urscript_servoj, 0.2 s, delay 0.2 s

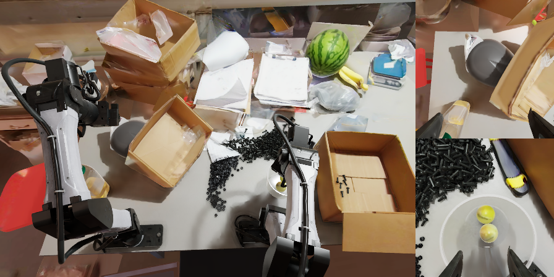R joints -17 50 42 -64 8 25, 163 -305 123, 27 -23 -93, -68 -73 -2, 47. L joints 13 77 99 -84 6 11, 273 280 312, 48 2 -88, 3 -100 -1, 92. Camera -177 -34 865, 55 0 -83, -3 -100 -2
servoj([-0.3054, 0.8717, 0.7374, -1.1110, 0.1448, 0.4312]) # right
rq_move(123) # right
servoj([0.2306, 1.3388, 1.7247, -1.4726, 0.0968, 0.1892]) # left
rq_move(0) # left

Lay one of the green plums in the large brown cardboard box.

servoj([-0.3005, 0.8801, 0.7073, -1.0906, 0.1609, 0.4428]) # right
rq_move(122) # right
